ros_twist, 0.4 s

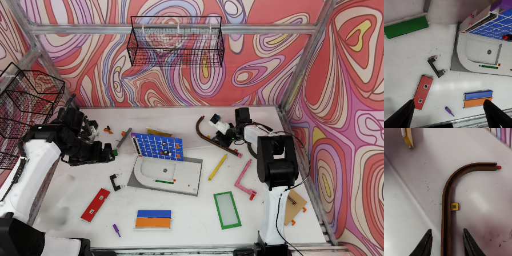R 500 -180 52, 41 59 -70, 83 -56 1, 35. L 288 262 210, 26 -19 -95, -1 -98 19, 86. Camera -120 -59 872, 64 -1 -77, -1 -100 0

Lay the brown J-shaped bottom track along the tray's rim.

right_twist: {linear: {x: 0.013, y: 0.027, z: -0.055}, angular: {x: 0.02, y: -0.01, z: 0.00}}
right_gripper: {position: 0.035}
left_twist: {linear: {x: 0.000, y: 0.000, z: 0.000}, angular: {x: 0.00, y: 0.00, z: 0.00}}
left_gripper: {position: 0.086}
